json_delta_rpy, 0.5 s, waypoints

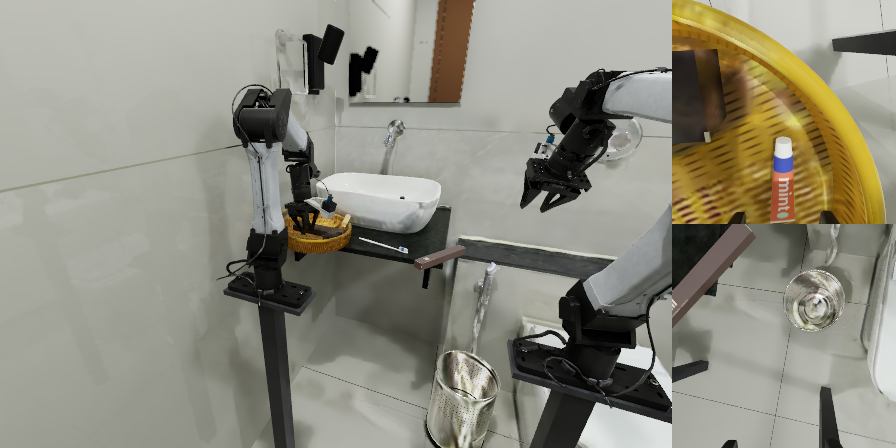R 228 -230 225, 37 22 -90, 17 -97 -17, 39. L 250 338 66, -6 -14 -99, -97 24 3, 34. Camera -502 -73 429, 86 36 -38, 39 -92 0

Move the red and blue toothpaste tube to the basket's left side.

{"right": {"position": {"x": 0.2, "y": 0.1, "z": 0.1}, "grip": 0.42}, "left": {"position": {"x": 1.4, "y": 10.1, "z": -0.3}, "rotation": {"roll": 3.1, "pitch": -1.9, "yaw": -0.5}, "grip": 0.28}}
